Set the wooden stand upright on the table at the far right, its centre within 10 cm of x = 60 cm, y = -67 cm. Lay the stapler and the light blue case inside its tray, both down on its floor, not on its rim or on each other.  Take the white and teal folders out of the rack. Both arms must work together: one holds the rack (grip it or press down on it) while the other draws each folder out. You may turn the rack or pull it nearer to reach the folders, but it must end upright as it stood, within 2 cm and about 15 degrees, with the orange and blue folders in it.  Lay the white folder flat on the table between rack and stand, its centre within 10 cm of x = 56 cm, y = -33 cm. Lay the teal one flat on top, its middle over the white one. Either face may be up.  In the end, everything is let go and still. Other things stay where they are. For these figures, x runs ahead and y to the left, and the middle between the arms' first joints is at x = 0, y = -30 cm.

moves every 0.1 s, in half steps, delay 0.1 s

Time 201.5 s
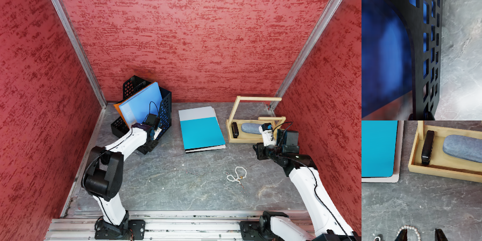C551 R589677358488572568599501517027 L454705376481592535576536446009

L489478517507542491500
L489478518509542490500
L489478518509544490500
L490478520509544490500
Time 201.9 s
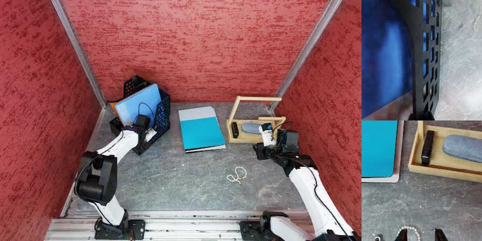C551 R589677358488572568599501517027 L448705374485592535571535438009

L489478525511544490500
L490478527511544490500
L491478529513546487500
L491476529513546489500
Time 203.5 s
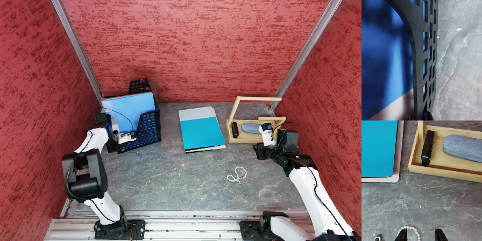C551 R589677358488572568599501517027 L419705375504595531531528409008

L494470561521546482500
L494472561521546482500
L496472563521544480500
L498472562521544480500
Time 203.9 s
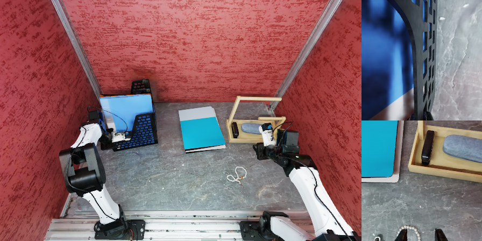C551 R589677358488572568599501517027 L413705378508595529520527406007

L502472561521542480504
L505472558523540480500
L509474556522536478500
L513478555522532478500
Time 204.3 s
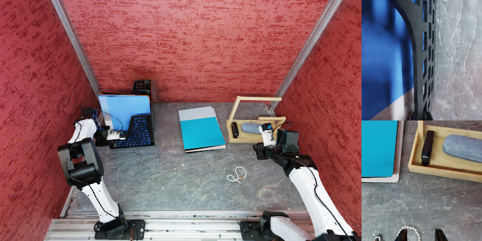C551 R589677358488572568599501517027 L407705381513596526507526404007

L520478552522528478500
L521480550522524478500
L521482550522522478500
L523484549522520478500
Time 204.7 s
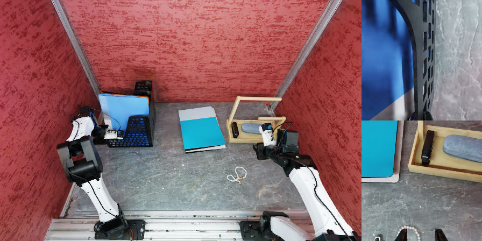C551 R589677358488572568599501517027 L406705383514596525501525403007

L521486550522520478500
L521488548522518478500
L521490548522516478500
L523494547522514478500
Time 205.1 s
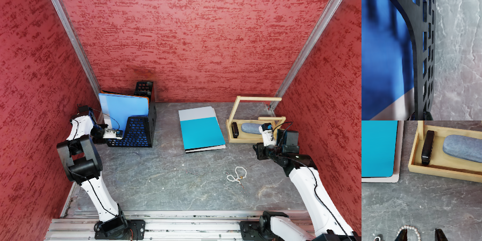C551 R589677358488572568599501517027 L405705383515596525499525403007

L524494545522514478500
L524494545522512478500
L524494545522512478500
L524494545522512478500
L524494545522512478500
L524494545522512478500
L526494544522512478500
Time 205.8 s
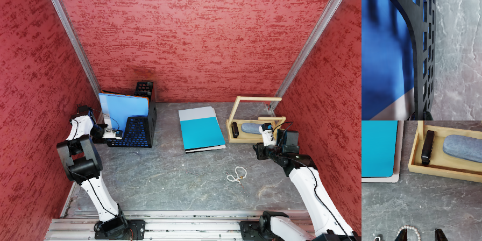C551 R589677358488572568599501517027 L405705384516596525497526403007

L526494540520510478500
L529494534518506479500
L529494530516504480500
L529494528514504480500
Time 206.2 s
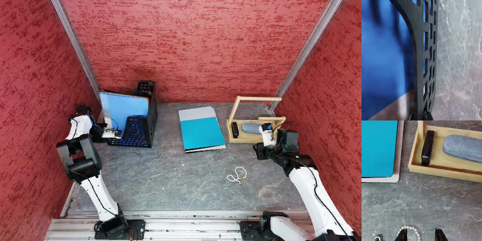C551 R589677358488572568599501517027 L404705386518595527495529404007

L528494526514502480500
L529494524512502481500
L528494520511502482500
L527494516507500483500
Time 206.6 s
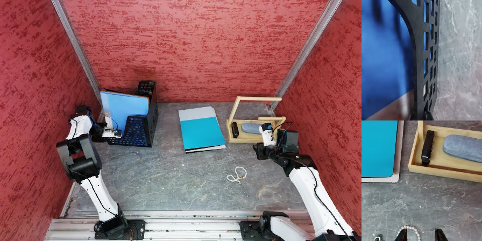C551 R589677358488572568599501517027 L404705388520593531494532406008

L524494509505500484500
L523494505504500486500
L520496502502498487500
L519496500500498487500
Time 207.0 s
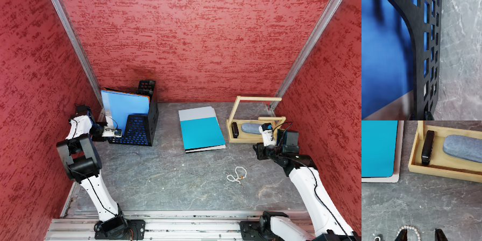C551 R589677358488572568599501517027 L405705389521592532494534406009

L518496498500498487500
L518496496499500490500
L515496495497500492500
L514496493497500492500
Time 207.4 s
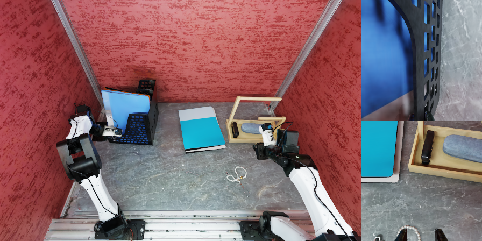C551 R589677358488572568599501517027 L405705390523591534495536407009

L514496491496500495500
L512496492496500495500
L512496492496500495500
L511496490
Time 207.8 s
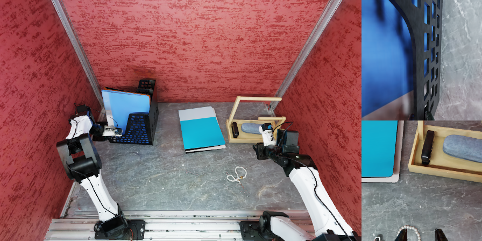C551 R589677358488572568599501517027 L406705390524591534496536407009

L509496490497500497504
L509496490
L507498491
L504498492
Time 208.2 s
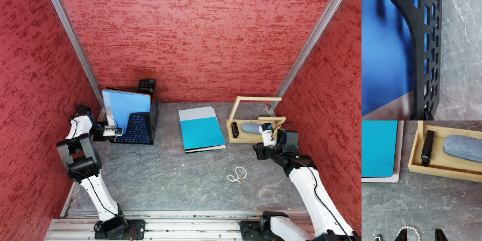C551 R589677358488572568599501517027 L407705390526590534497536407009

L500498494
L498498494
L496498495
L496498495
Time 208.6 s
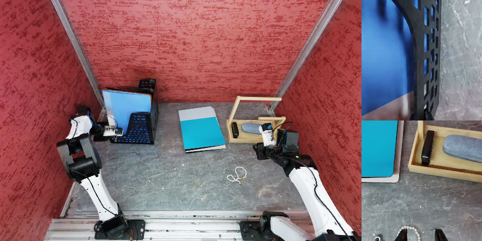C551 R589677358488572568599501517027 L407705390527590534498535406009

L496498495
L496498495
L496498495
L496498495
L496498495
L497500499499500503514
L498500501500500500500
L496500501500500500496
L483502500499496504489
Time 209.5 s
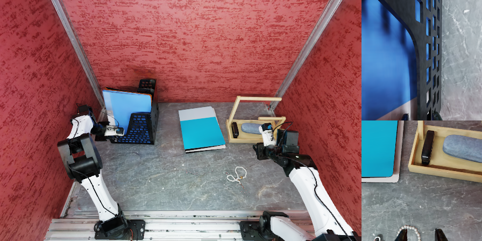C551 R589677358488572568599501517027 L411704390531589534497536407016

L476504498498494507495
L475502502498494507500
L475502502498494507500
L475502502498494507500
L476500498498496507514
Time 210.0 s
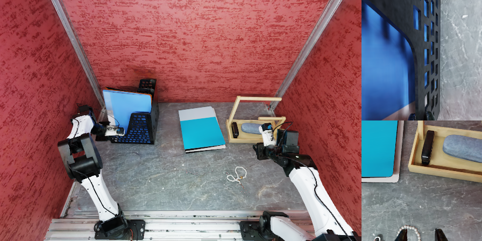C551 R589677358488572568599501517027 L411704390531589533497536407010

L479500495498496507514
L482496496500496506507
L484494495500496506500
L484484497504498505500
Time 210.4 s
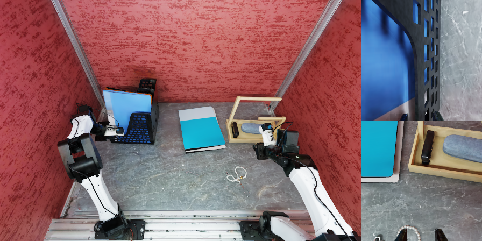C551 R589677358488572568599501517027 L410704390530590533497536407023

L483476500506496506500
L481466500509496507500
L480458503510496509500
L479450501511496509500
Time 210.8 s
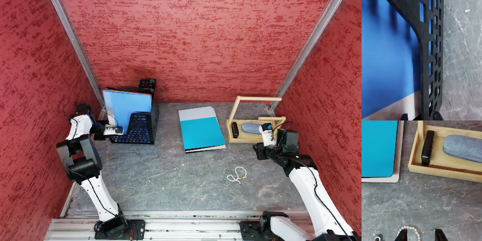C551 R589677358488572568599501517027 L409701390528589536497538408023

L479442501514496510500
L481428488517494511506
L486418477519494512506
L493424460517494511514
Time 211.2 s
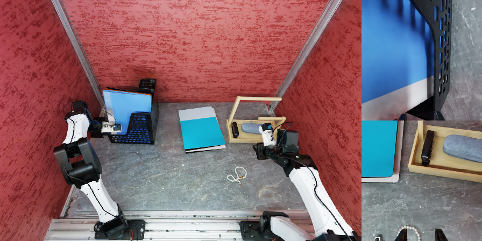C551 R589677358488572568599501517027 L408691389524587543496545411027

L499440448511494509511
L498466456506494506506
L495484468501496504500
L493502481
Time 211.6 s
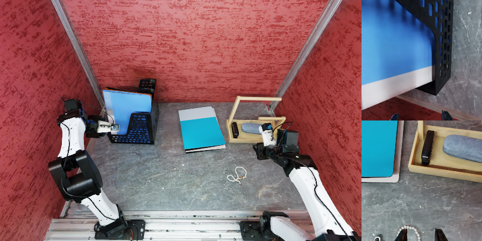C551 R589677358488572568599501517027 L409678383519583552495554416039

L492512488
L492516490496496499500
L492514490
L492514490
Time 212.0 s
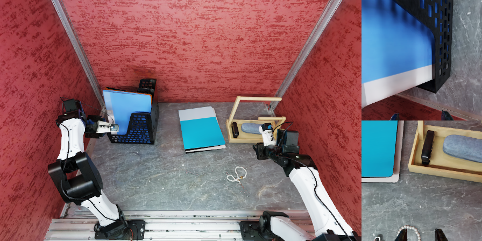C551 R589677358488572568599501517027 L409678382519584551495553415039

L491510493
L492506496
L493502498
L496502499
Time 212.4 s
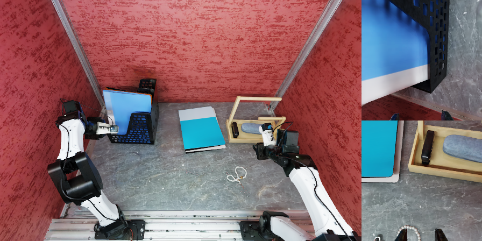C551 R589677358488572568599501517027 L408680381519584551496552415039

hold
hold
hold
hold
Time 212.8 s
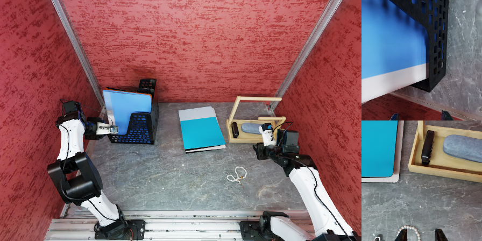C551 R589677358488572568599501517027 L408680381519584551496552415039

hold
hold
hold
hold
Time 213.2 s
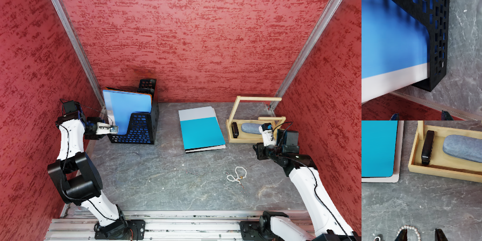C551 R589677358488572568599501517027 L408680381518584551496552415039

hold
hold
hold
hold
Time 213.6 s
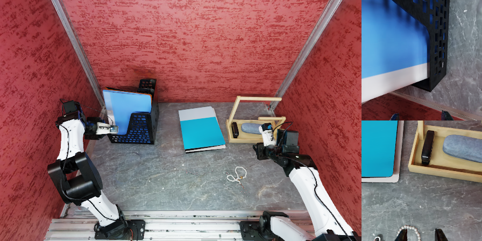C551 R589677358488572568599501517027 L408680381518584551497552415039

hold
hold
hold
hold
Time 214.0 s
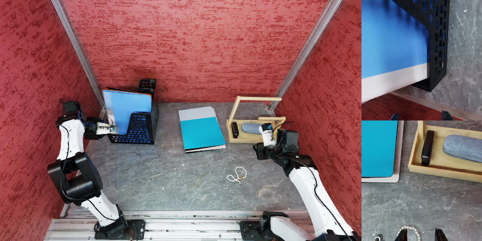C551 R589677358488572568599501517027 L408680381518584551497552415039

done
